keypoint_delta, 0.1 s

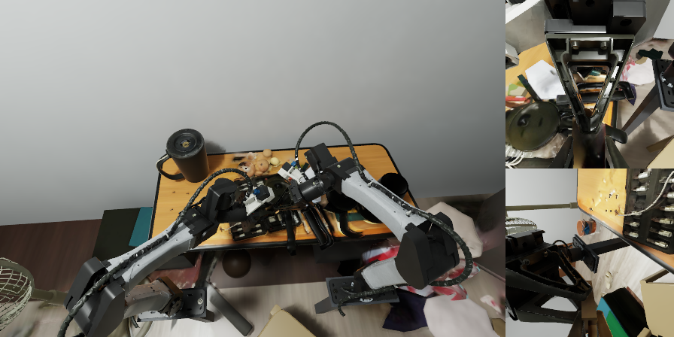R 58 721 326, -82 52 -23, 50 86 13, 11. L 30 725 318, 86 44 24, 28 -1 -96, 27. Camera 923, -2 84 54, 100 3 0

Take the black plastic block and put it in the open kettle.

R500499500503506501492488498 L501500500507501476493500524
